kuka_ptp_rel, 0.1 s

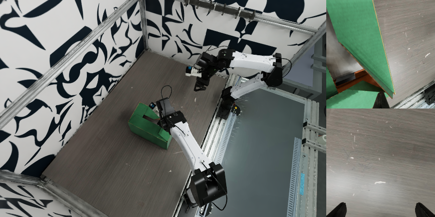R joints 9 59 54 -64 0 -2, 218 -268 160, 34 6 -94, 18 -98 0, 84. L joints -41 90 78 -51 11 -30, 268 30 179, 21 -44 -87, -26 -89 38, 0. Camera 127 384 944, 22 -45 -87, -90 -44 0

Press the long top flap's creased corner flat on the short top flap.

L: PTP_REL {A1 0.05, A2 0.07, A3 0.08, A4 -0.08, A5 0.08, A6 0.08}
